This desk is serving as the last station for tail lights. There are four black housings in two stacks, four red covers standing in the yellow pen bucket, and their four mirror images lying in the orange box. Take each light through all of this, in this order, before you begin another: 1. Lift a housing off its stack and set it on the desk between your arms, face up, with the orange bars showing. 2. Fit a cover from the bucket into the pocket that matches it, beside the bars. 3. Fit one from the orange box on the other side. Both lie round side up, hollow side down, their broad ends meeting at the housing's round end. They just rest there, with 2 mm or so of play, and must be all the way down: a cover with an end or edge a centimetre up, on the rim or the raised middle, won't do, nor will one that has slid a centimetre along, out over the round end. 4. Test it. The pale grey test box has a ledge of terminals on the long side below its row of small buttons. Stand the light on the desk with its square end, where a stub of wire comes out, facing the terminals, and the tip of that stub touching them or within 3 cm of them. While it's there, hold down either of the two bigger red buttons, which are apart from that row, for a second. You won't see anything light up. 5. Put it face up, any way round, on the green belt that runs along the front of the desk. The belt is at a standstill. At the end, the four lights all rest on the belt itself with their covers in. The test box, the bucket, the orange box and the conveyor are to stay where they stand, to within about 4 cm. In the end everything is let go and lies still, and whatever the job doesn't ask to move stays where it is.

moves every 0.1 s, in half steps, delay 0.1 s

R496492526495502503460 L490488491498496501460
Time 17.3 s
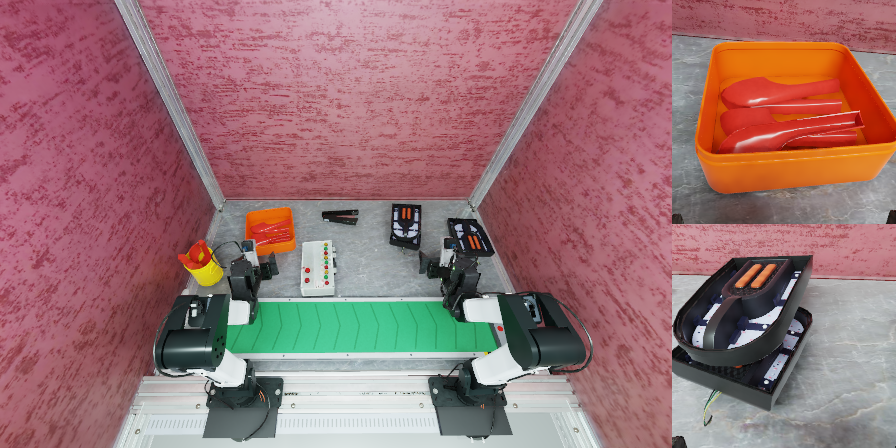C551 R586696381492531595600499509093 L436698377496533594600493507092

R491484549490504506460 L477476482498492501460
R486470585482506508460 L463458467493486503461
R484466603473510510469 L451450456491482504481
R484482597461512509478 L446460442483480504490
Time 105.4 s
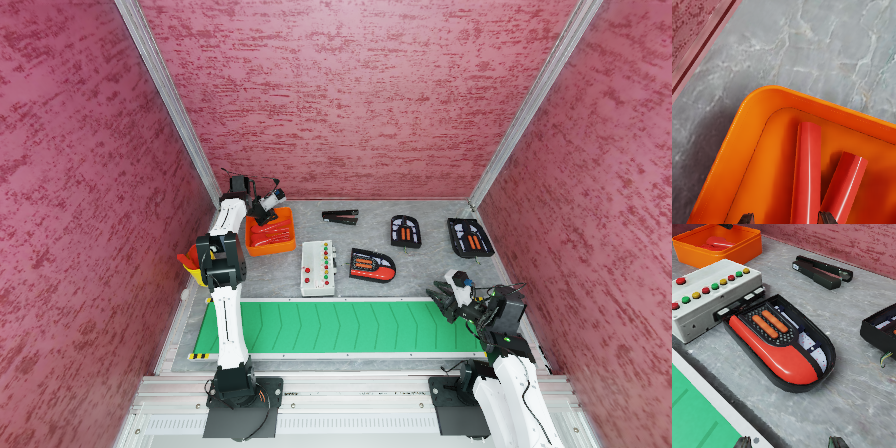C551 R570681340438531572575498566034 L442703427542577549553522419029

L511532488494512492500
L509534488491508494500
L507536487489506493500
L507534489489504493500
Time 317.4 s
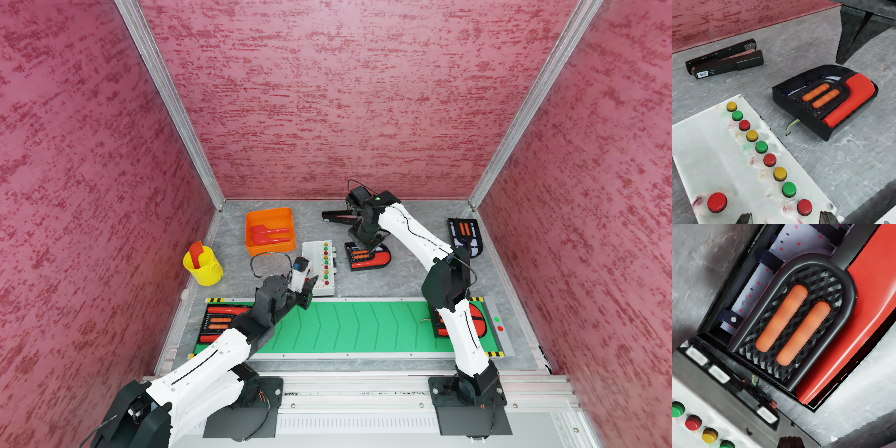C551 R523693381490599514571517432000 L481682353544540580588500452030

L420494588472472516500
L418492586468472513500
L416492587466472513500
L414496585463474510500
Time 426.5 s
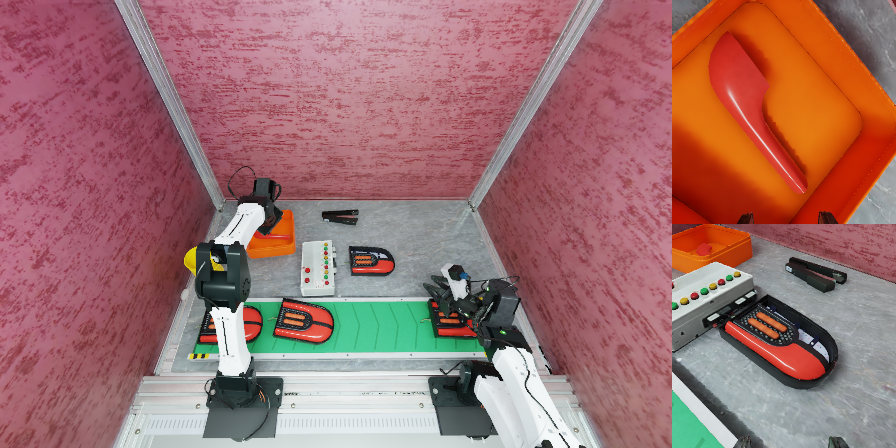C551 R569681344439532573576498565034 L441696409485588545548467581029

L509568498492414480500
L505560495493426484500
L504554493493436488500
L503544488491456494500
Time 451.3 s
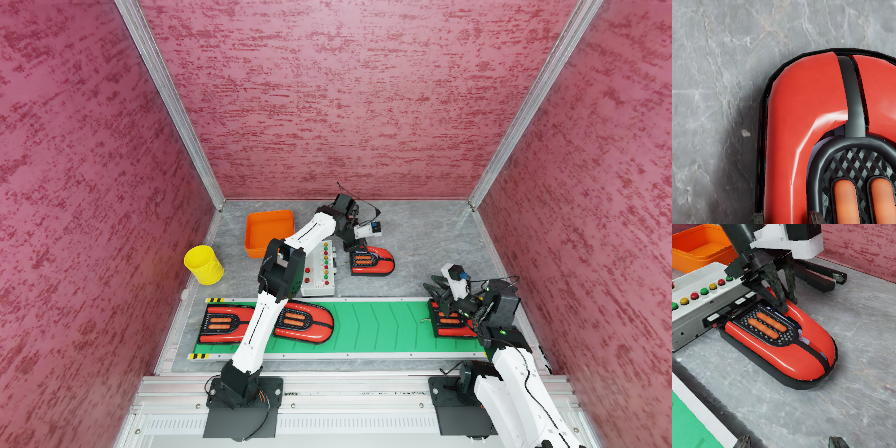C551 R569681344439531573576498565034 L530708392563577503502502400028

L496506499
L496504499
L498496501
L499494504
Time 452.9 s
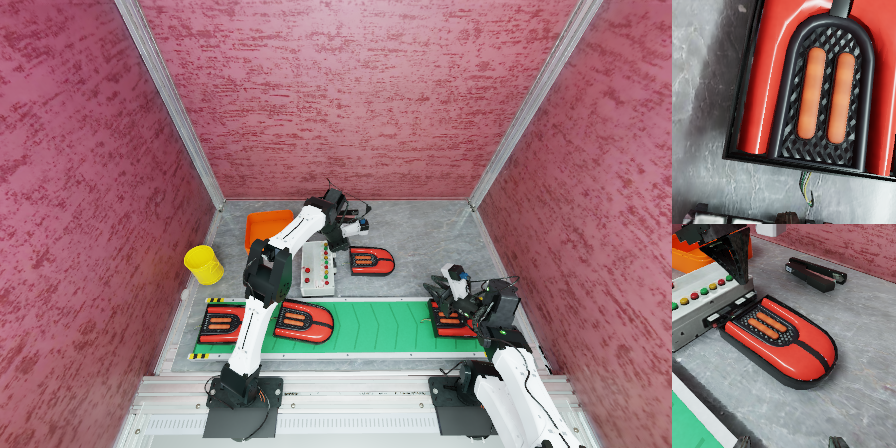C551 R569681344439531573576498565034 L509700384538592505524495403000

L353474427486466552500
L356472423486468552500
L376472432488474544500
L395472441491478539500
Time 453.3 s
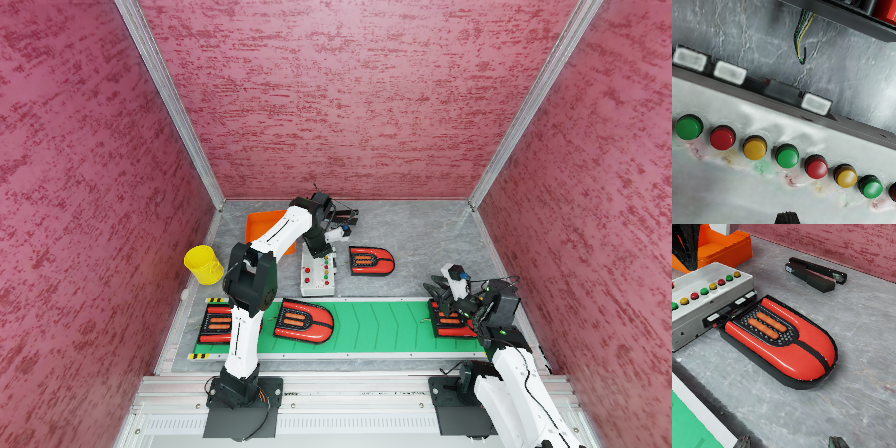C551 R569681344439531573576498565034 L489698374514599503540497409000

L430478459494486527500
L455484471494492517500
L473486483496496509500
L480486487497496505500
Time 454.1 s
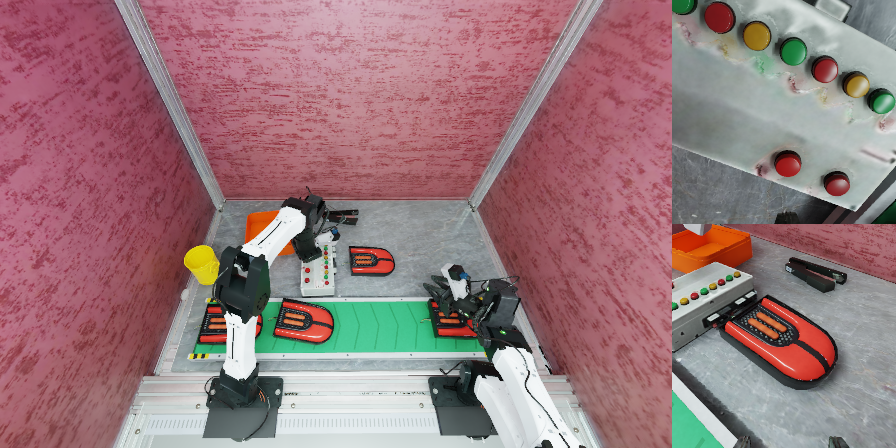C551 R569681344439531573576498565034 L479695369501600501547500412000

L495496495
hold
hold
hold
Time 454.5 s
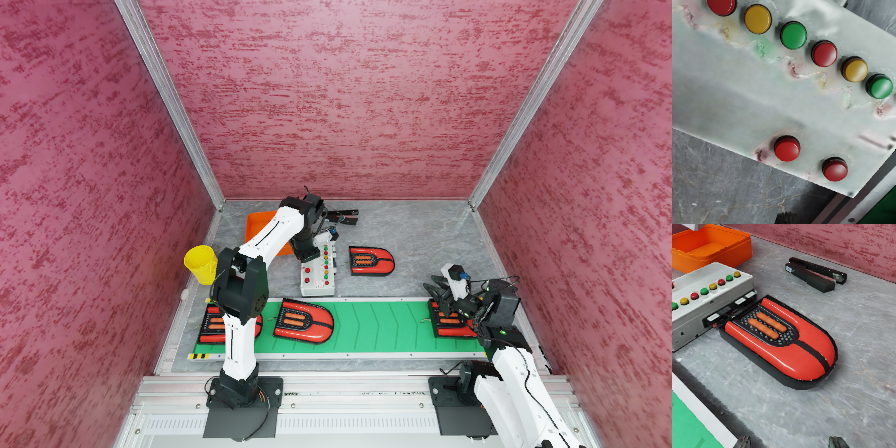C551 R569681344439531573576498565034 L478694368500600501548501412000

hold
L502522500
L502542500
L503538503
L506534510
L509528516507502496500
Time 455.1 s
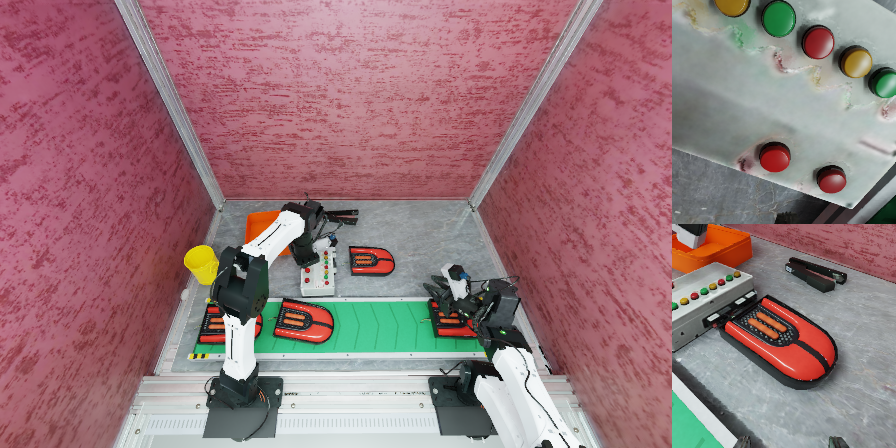C551 R569681344439531573576498565034 L477700366499600498548499412000

L507528514505502497500
L509524514505502497500
L509522516505502495500
L507522512
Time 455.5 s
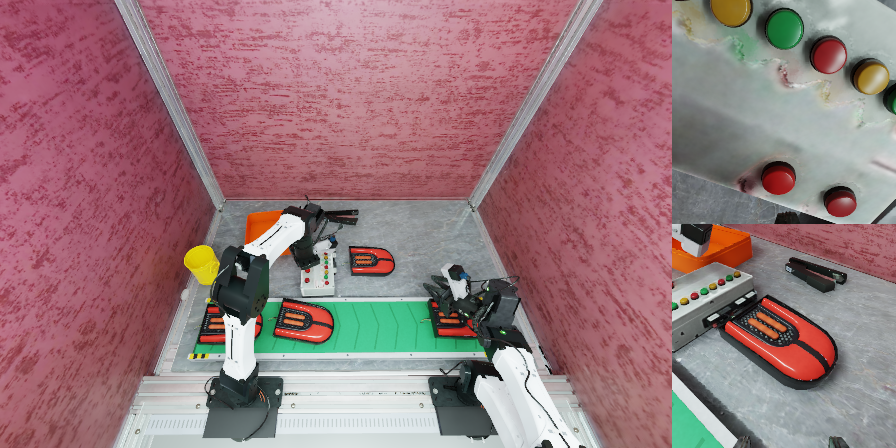C551 R569681344439531573576498565034 L477703367499600499548500412000

L506524510
L506522510
L506520510
L506520510
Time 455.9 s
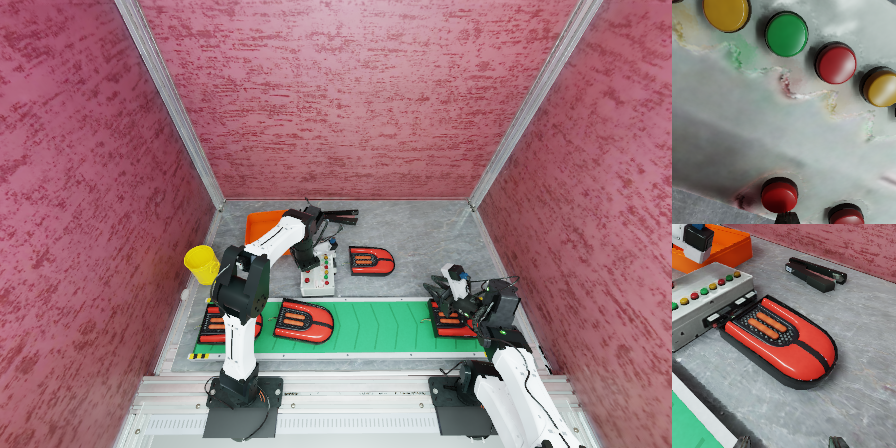C551 R569681344439531573576498565034 L477706367499600500548500412000

L506522510
L506522508
L504520507
L504518507
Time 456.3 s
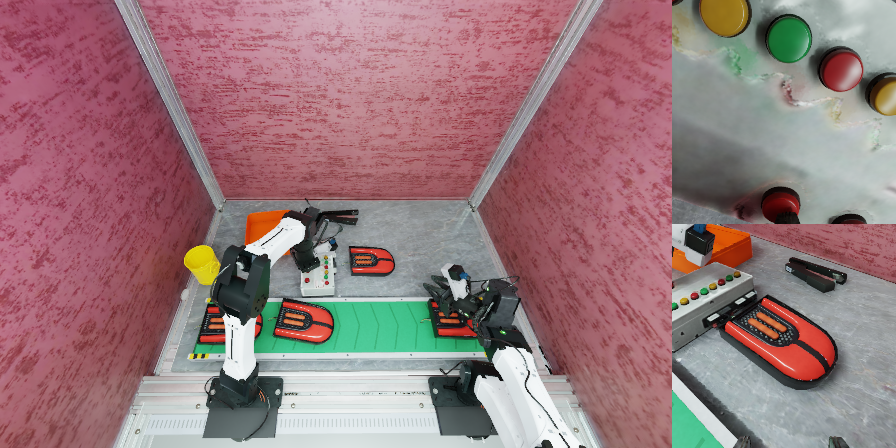C551 R569681344439531573576498565034 L477707367499600500548500412000

L504516507
L504516507
L506516508
L504516507
L505514505
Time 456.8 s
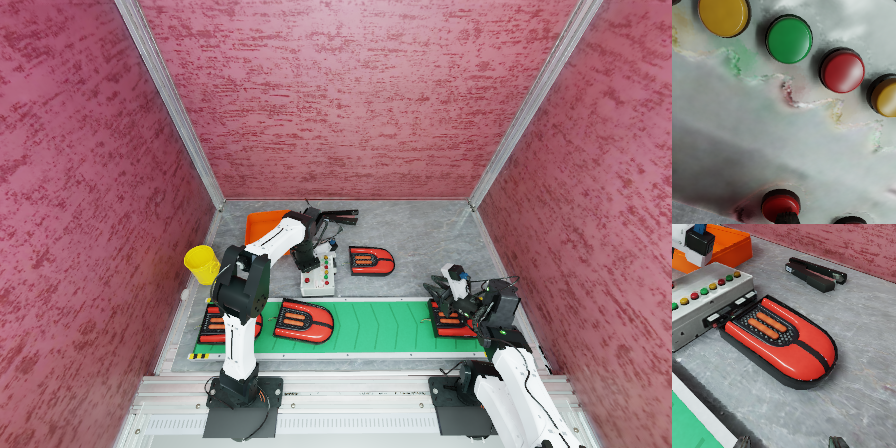C551 R569681344439531573576498565034 L477707367500600500548500412000

L503514505
L503512503
L503512503
L503512503
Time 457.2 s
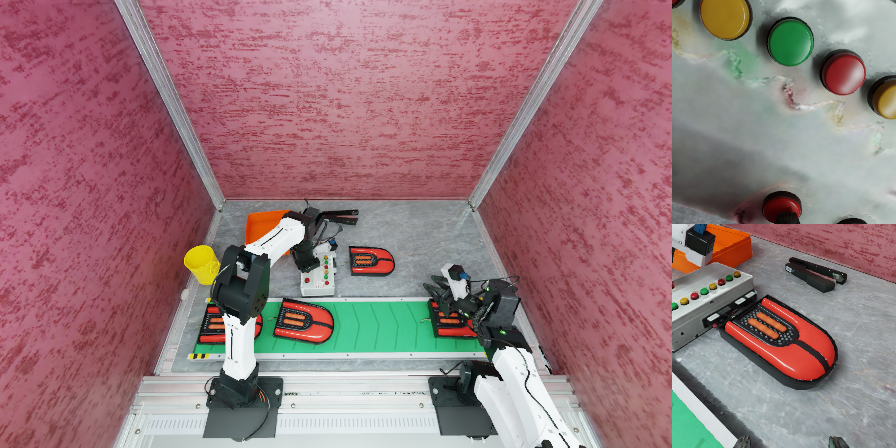C551 R569681344439531573576498565034 L477707367500600500548500412000

L503512503
L503512503
L503512503
L503512503
L503512503
L503512503
L503512503
L503512503
L503512503
R495502511497494493516 L503486503
R493506521493488484516 L505460503
R488508540489478475509 L535440516500512490540
R486508550489472467500 L563420527505524479540
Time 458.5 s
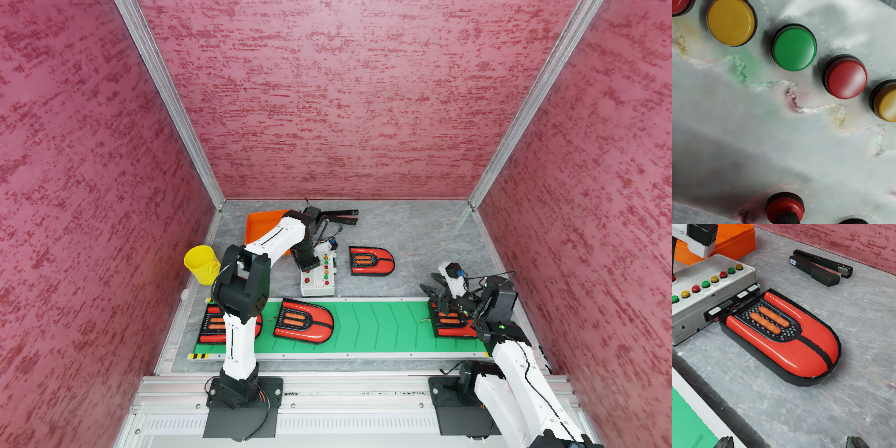C551 R567682347437538568573497569050 L479705369502600501547500412015

R485520564487462458500 L599438531507538463525
R481532572484454453500 L625466529507550454500
R482546578484446453500 L637506522507556452500
R480558577484440455500 L642528525512558449500
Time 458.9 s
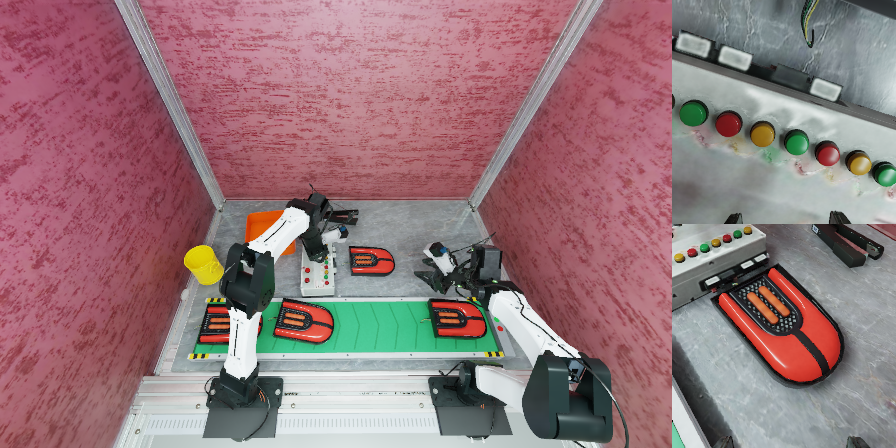C551 R565685360434554553559492581050 L491700376518598504533498406039

R482578570481434459500 L622528522515550454500
R479588563480430464500 L602520522516542459500
R481592547478432470500 L569502514513528470500
R483594529476434478500 L542492504508518481500
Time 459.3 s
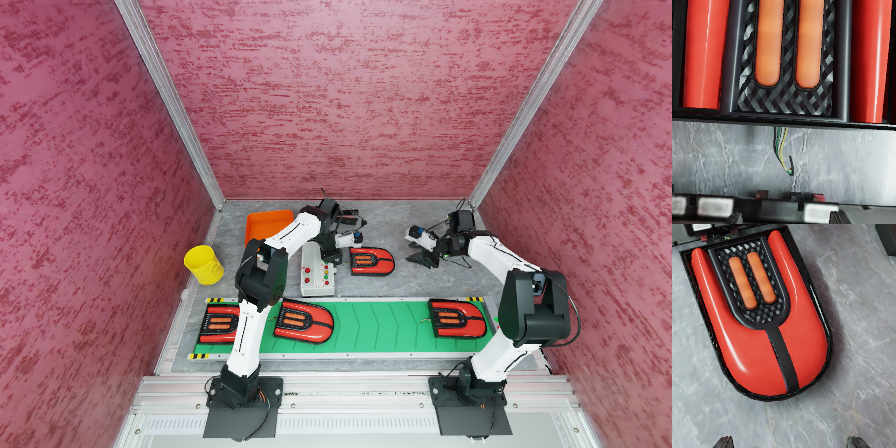C551 R561697380434571525525489596050 L507709380539592502509498400039

R488582506477442484500 L526486496505510489500
R492570490478452491500 L518484492501508494500
R497544470479468495500 L515486489499506496500
R497524462482480498500 L515484489
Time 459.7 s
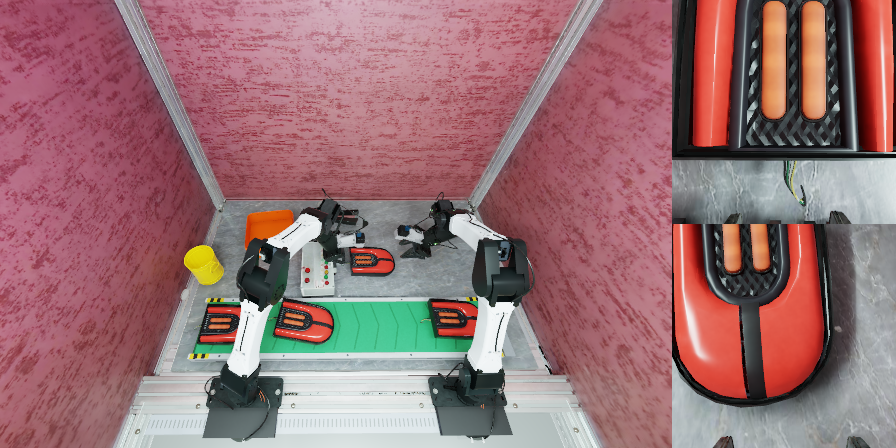C551 R560707387435576508502492600050 L509709381542591503506500400039

R497512460484488498500 L512486491
R497508469486492499500 L508486494
R498508475486496499500 L504486499
R499508477488498499500 L501488504
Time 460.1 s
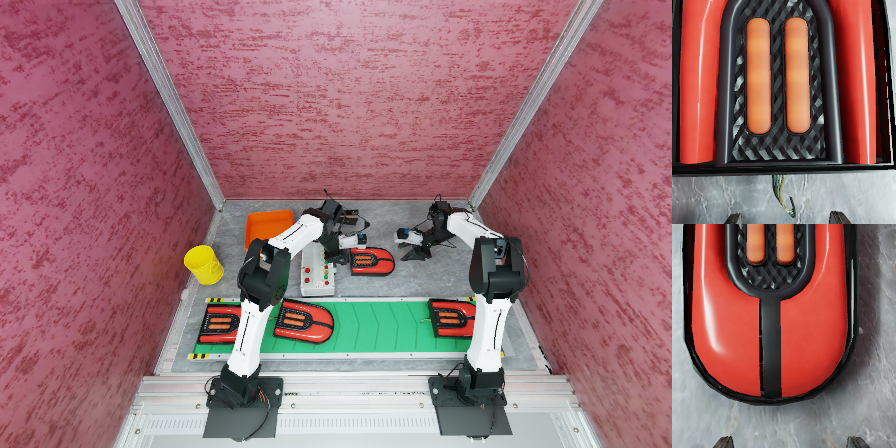C551 R559708384436577502496494600050 L510708379543590501504499400039

R499508479488498499500 L501490504
R500510484490498500500 L499494504
R498508489492500500500
R499504496
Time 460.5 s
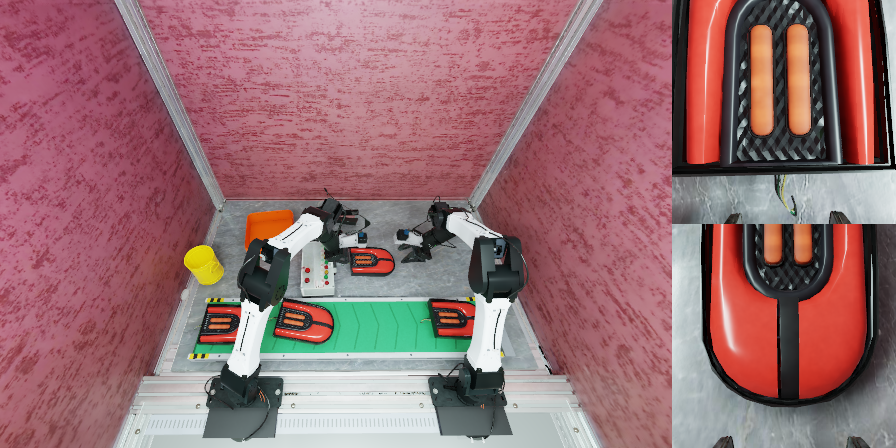C551 R559709382436577498495498600050 L511707380544590501504500400039

hold
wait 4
R497518503 L501514502
R497540503 L506532501
R495556505 L506544501
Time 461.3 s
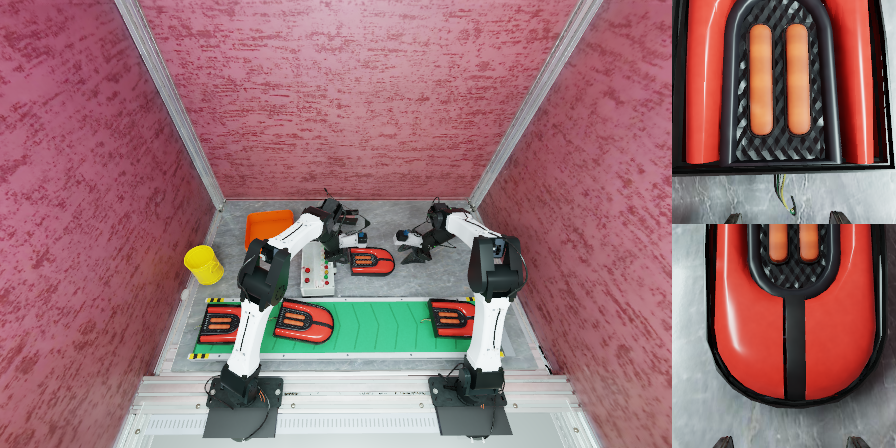C551 R559710382436577498495499600050 L511707380544590502504500400039

R496566501 L504556499
R496554501 L503556495
R497542503 L506552493
R497536503 L508544492495498503500
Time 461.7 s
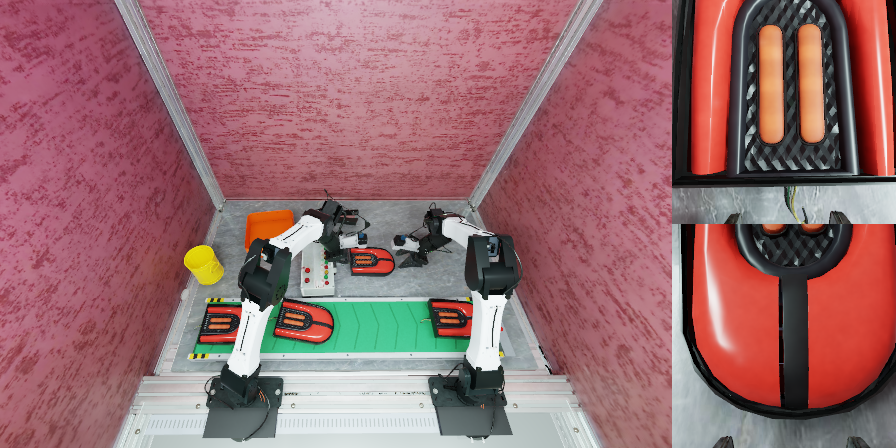C551 R558717382436577497495500600050 L511710381545589503504502400039

R498536501 L511540490495498503500
R499532498 L507538489495498503500
R493526496 L503538488493496504500
R488520497 L496538489493496504500
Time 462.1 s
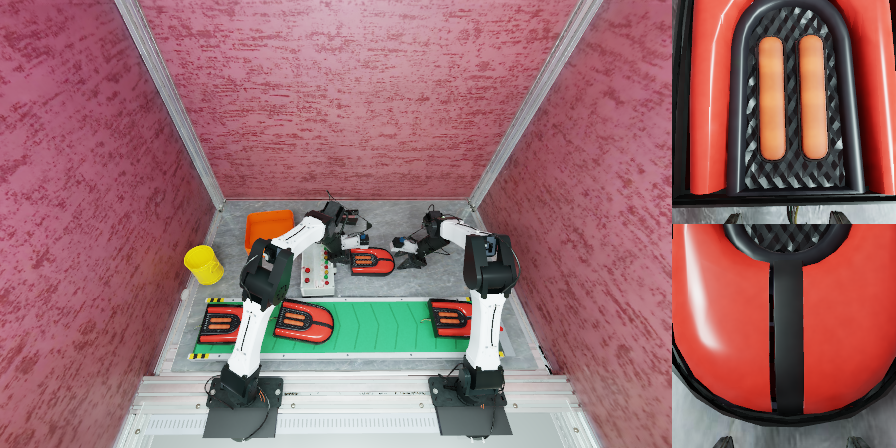C551 R558720383436577498495499600050 L513710381545589504503503400039

R488518497 L496538489493496504500
R487516495 L496538489493496504500
R485518494 L496536489493496504500
R489518493 L496532491493498504500
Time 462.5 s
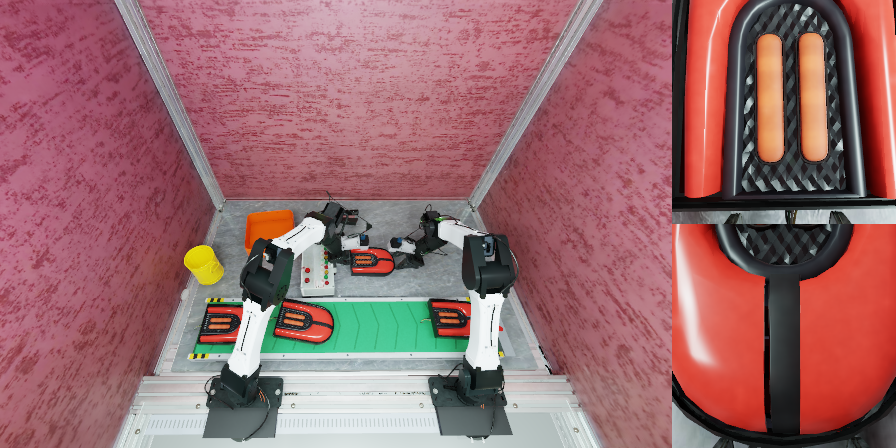C551 R556721383436577498495498600050 L513713381545589503504502400039

R493516494 L499520494495498503500
R495514497 L499508498
R495512497
R497510497 L498496501
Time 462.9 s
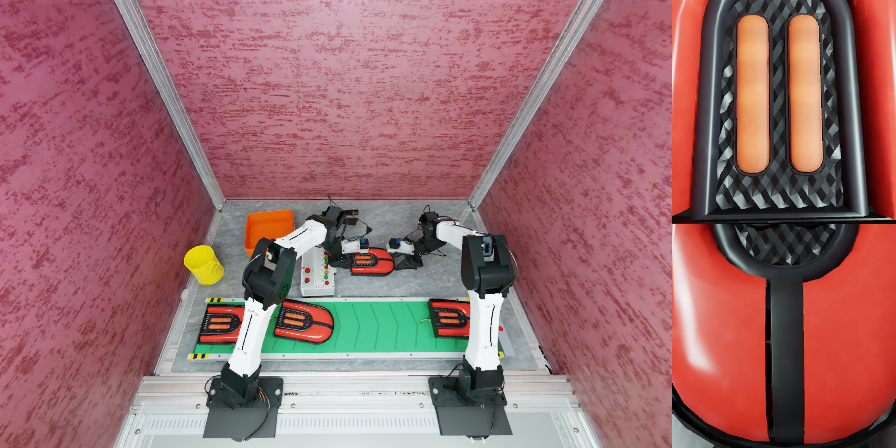C551 R555722383436577498496499600050 L513716380544590501505499400039

R499506498 L500496502
R499504498 L500496502
L500494502
L500494502
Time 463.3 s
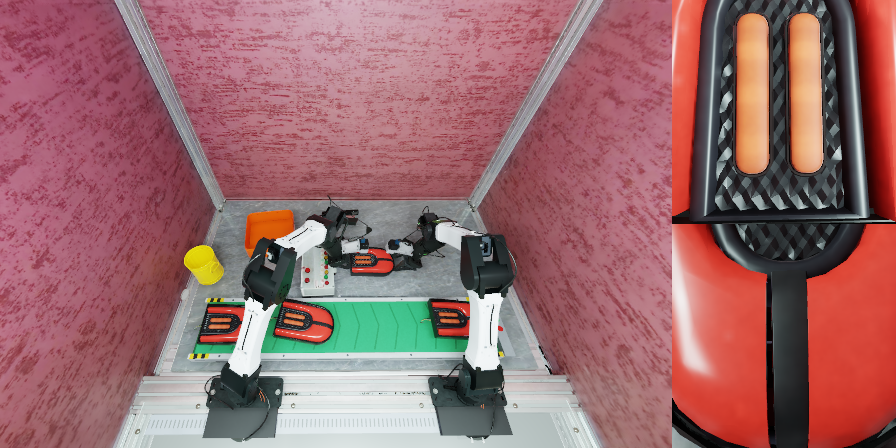C551 R555723382436577498496499600050 L513716380544590502505499400039

L500494502
L500494502
L500494502
L500496502
L500494502
L500496502
L500494502
L500494502
L500496502
L501496502
L501494502
L501496502
L501496502
L501496502
L500496502
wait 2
R492496498499498504500 L510494500502502499500
R484492496501496506500 L518492500503502495500
R476486496502496509500 L527488500504504491500
R470482497501494513500 L535484500505506487500
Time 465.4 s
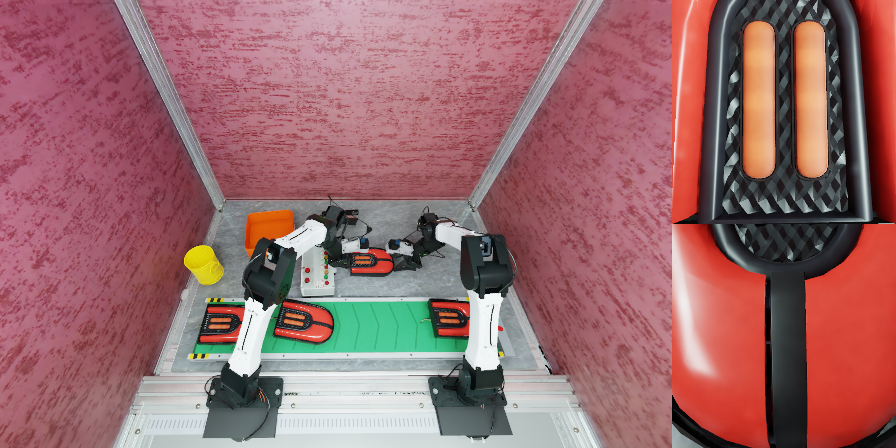C551 R554722382435576498496499600050 L513715380544590502505500400039

R464468498503494515500 L543472500506508483500
R458456496504492519500 L551460502507510479500
R458440496504492519500 L551444500506510481500
R460424497504494517500 L551428502507510479500
R462398497506494518500 L551408500509508479500
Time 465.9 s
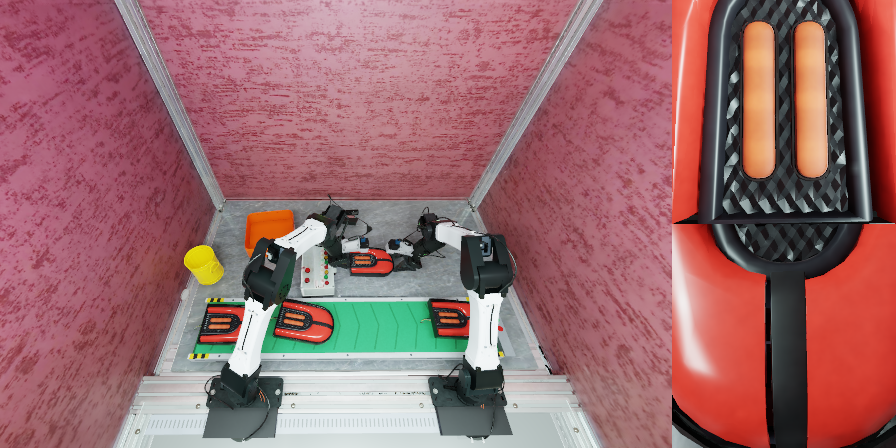C551 R554722381434575497496501600050 L513714380543590501505498400039

R462374495509494516500 L550392497509508478500
R463352493510492517500 L549378493509508478500
R463340491510492517500 L548368489511508478500
R462354487510492517500 L548382487509508478500
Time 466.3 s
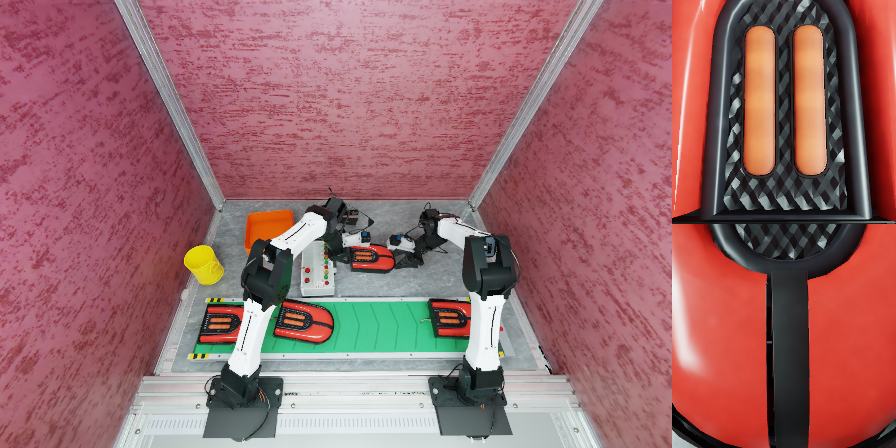C551 R554712381434575496496502600050 L513702379543590501505499400039

R463374481509492516500 L549404485507508479500
R463404481509494516500 L547436484505508481500
R464422487509494516500 L548458489504508482500
R463430491510492517500 L547468492505508481500
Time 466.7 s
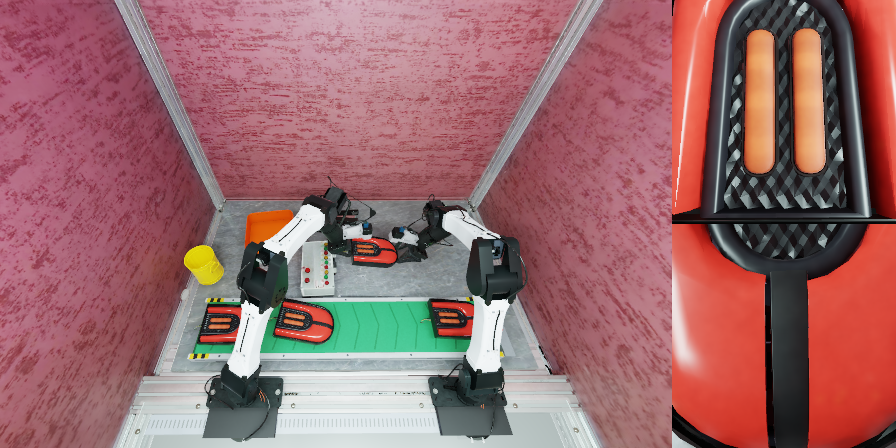C551 R554704380434575495496503600050 L513693378544590501504500400039

R462432495510492517500 L546468494506508481500
R464434498512492517500 L548468497506506481500
R463434500515492516500 L548468499506506481500
R463436502515494516500 L547468501506506481500
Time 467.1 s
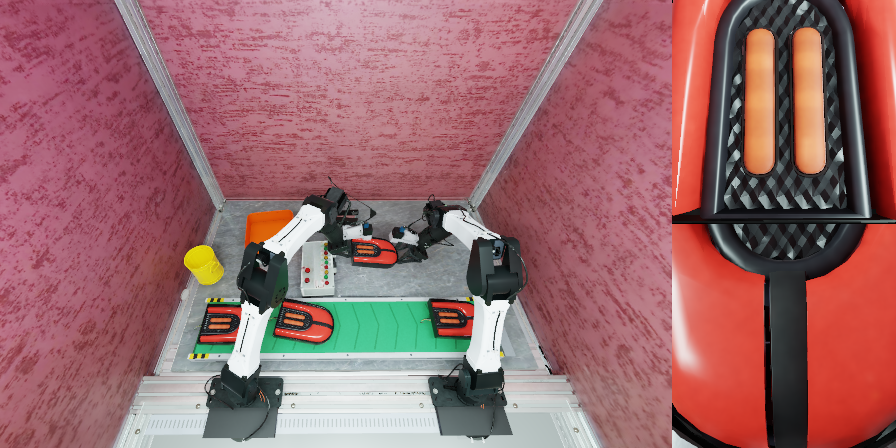C551 R554704379434575494496504600050 L513693378544590501504499400039

R465438502515494516500 L547470501506506481500
R465442502513492515500 L547472501506506481500
R465444502512492517500 L547476501506506481500
R463446502513492515500 L547476501506506481500
